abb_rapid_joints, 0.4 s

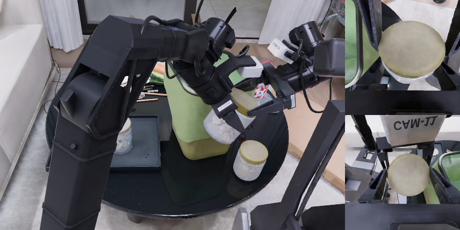R joints 28 114 -101 34 56 -50, 323 4 353, -16 90 -40, 99 16 -3, 82. L joints -37 108 -93 37 -23 35, 317 26 313, 14 -61 -78, -97 -23 0, 86. Camera -130 191 719, 73 -5 -68, -1 -100 6
T_ROB_R: MoveAbsJ [28.2,114.5,-101.0,34.3,55.9,-50.5], vmax, fine, tool0;
T_ROB_R: g_MoveTo 81.8;
T_ROB_L: MoveAbsJ [-36.7,108.1,-92.9,36.9,-23.1,34.7], vmax, fine, tool0;
T_ROB_L: g_MoveTo 86.2;

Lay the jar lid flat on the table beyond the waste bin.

T_ROB_R: MoveAbsJ [27.4,114.8,-105.1,39.1,56.4,-51.5], vmax, fine, tool0;
T_ROB_R: g_MoveTo 59.2;
T_ROB_L: MoveAbsJ [-36.7,108.1,-92.8,36.9,-23.1,34.7], vmax, fine, tool0;
T_ROB_L: g_MoveTo 63.1;
